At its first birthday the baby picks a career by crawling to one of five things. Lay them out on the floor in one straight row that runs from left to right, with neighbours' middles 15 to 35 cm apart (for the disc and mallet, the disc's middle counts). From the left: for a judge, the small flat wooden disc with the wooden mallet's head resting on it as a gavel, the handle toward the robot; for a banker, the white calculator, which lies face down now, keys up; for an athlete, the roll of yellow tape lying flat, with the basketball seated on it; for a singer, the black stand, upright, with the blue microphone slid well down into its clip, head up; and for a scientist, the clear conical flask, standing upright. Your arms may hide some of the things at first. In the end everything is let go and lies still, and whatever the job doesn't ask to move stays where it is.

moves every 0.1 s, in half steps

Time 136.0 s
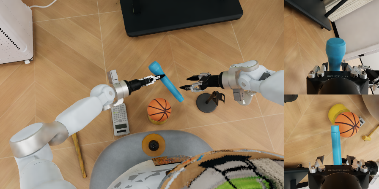C572 R551749347429566523442461429068e643637277 L529754358585531542543412478039e425676265

R557452489490540495509
R555462489489548493506
R550468485488550495508
R550472485488552495505
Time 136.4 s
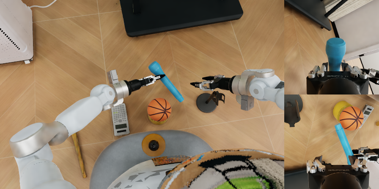C572 R564742347444572541419461457077e651628266 L529754358585531542543412478039e425676266

R553476487489552493507
R552476487487550493505
R551478489484550496507 L524480504506504505490
R553478491484550496505 L550462507509508509490
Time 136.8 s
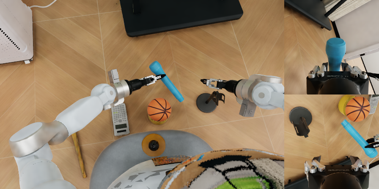C572 R577738346466579550407463496085e654623259 L531753359585532542545414475039e425676267

R557482491480550498508 L583434510517516512490
R555482493478548500505 L600424508521520514490
R558480502478548500508 L610418509523522516490
R558480502478548500505 L612420507522524518490e538488544
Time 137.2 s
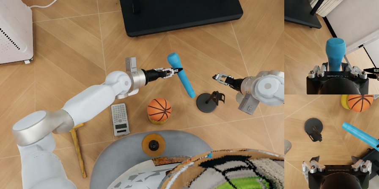C572 R589736343484588545413466535093e655620256 L549740361586537535550424458039e428672275

R560480504478548502507 L616422505524524518490e548490547
R560482502478548502505 L616420509525522516490
R566484504475546506506 L612430503524522518490
R564484504475544510500 L611440497524520518490
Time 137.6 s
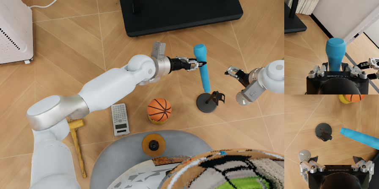C572 R599735342493594532429472564099e655619256 L569727362586543529551438441039e437669284

R571486509473544513500 L602464488519518516490
R570488507472542517500e500506496 L590482483515516513490
R573488509472540519500e500510498 L560504486511510511490
R570494501472540523500 L537512488507504507490
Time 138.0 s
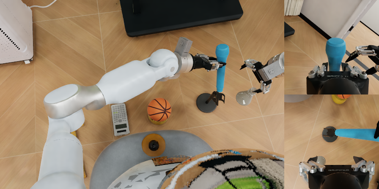C572 R613732341486598512458483589101e655620256 L588722358585547524549450428039e449665292

R572498501473538528500 L515512495
R574500503475536530500 L506506499
R574502503476532536500 L500506502
R572506501480528540500 L500504502
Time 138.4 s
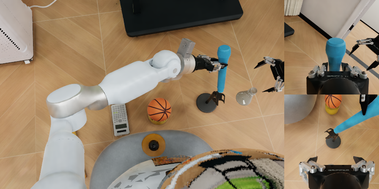C572 R624731341462592500482493598101e654623259 L589722358584548525549451428039e451666292

R576518499482524536500 L500504502
R570528499485522533500 L500504500
R550534499490516521500
R541538496493510509500 Le499490508
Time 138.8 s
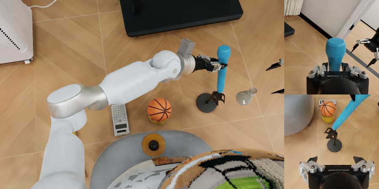C572 R635735340444583498495499600101e651630266 L589723358584548525549451428039e451666292

R518522498497504506500 Le499490508
R506510501
hold
hold
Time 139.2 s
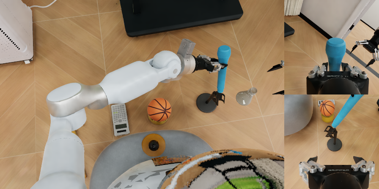C572 R637737340443582498496500600101e649633268 L589723358584548525549451428039e451665293

hold
hold
hold
hold
L500502496
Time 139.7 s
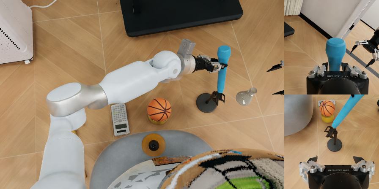C572 R637737340442582498496500600101e649633268 L589723358584548525549451428039e451665293

L501506490502500500490
L502510480
L503516474504500500490
L505522474
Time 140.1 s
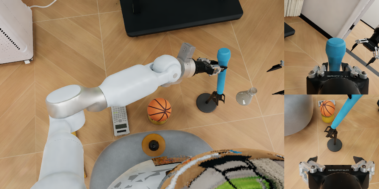C572 R637737340442582498496500600101e649633268 L589725355584548527550453427039e450666291

L506526475
L506528476
L506530478
L506532480
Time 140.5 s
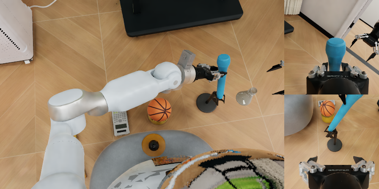C572 R637737340442582498496500600101e649633268 L590730352584547527550454427039e450669289

L506534480
L508536477
L511540473
L511548469
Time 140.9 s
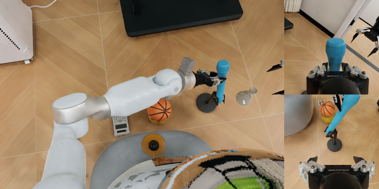C572 R637737340442582498496500600101e649633268 L592737348584547527550454427039e452672287

L511552467
L509558465
L511558467
L511556467e521532470
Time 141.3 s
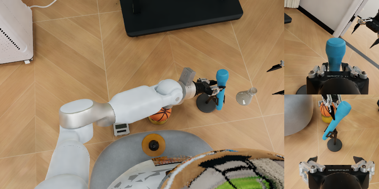C572 R637737340442582498496500600101e649633268 L593747342584547527550454426039e456676284

L511556467e521532468
L509550469
L509544473
L506534476
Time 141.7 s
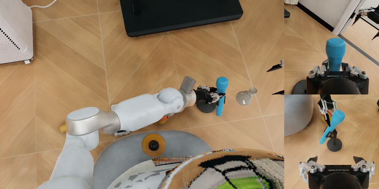C572 R637737340442582498496500600101e649633268 L595756337584547527550453427039e459680280

L504530480
L501518490
L499512492
L499508494
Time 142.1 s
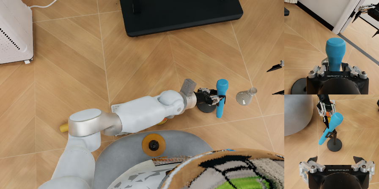C572 R637737340442582498496500600101e649633268 L596758336584547527549453427039e460681279

L499508494
L499508494
L499508494
L498506496
L498504496
L498504498
L498504498500502502528
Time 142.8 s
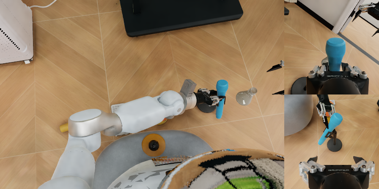C572 R637737340442582498496500600101e649633268 L596758336584547526549453427039e460681279

L498502500500500502528
L500500500500500500525
L504492504500500498509
L504494502
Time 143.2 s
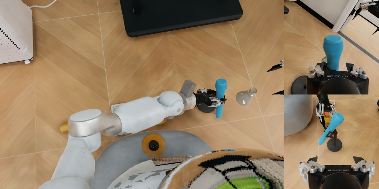C572 R637737340442582498496500600101e649633268 L595759335584548526549454427065e460681279

L502496504
L502496502
L502496502
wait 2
L480488494
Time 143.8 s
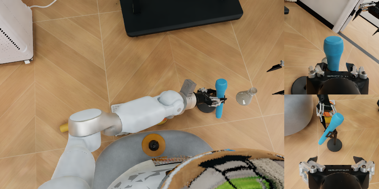C572 R637737340442582498496500600101e649633268 L595758335584548526549453427066e459681279

L461476488
L441452484500500502506
L438432480500500502506
L444402478499500506518
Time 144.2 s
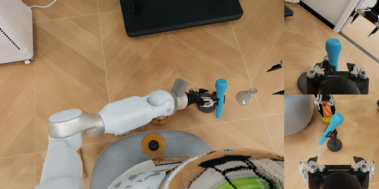C572 R637737340442582498496500600101e649633268 L583750332582551526552454428072e444678278

L448390477497500510515e419474488
L460368480497502510522e434472494
L462364482497502510515
L477372490499502512514
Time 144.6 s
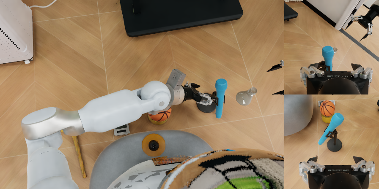C572 R637737340442582498496500600101e649633268 L574731329577559524555456429094e432672277

L490384495499502512507
L510412499499502510500e507454549
L520436506499500508500e515450554
L512472505
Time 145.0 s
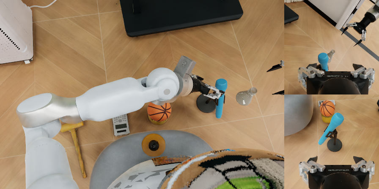C572 R637737340442582498496500600101e649633268 L574712329572565523559459430101e433664286

L504492500
L498506498
L498504500
L498504500
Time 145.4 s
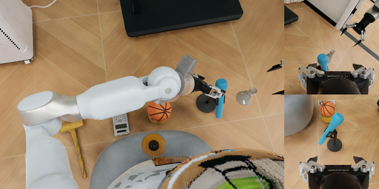C572 R637737340442582498496500600101e649633268 L575712329572566523559460430101e433663287

L498504500
hold
hold
hold
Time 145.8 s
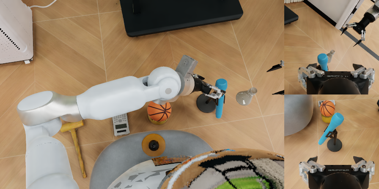C572 R637737340442582498496500600101e649633268 L575712329572566522559460430101e433663287

hold
hold
hold
hold
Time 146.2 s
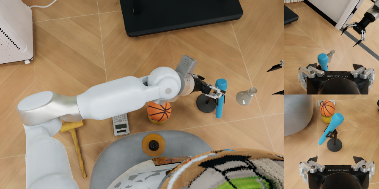C572 R637737340442582498496500600101e649633268 L575712329572566522559460430101e433663287

hold
hold
hold
hold
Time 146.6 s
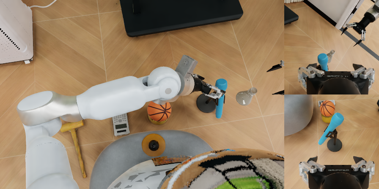C572 R637737340442582498496500600101e649633268 L574712329572566522559460430101e433663287

done
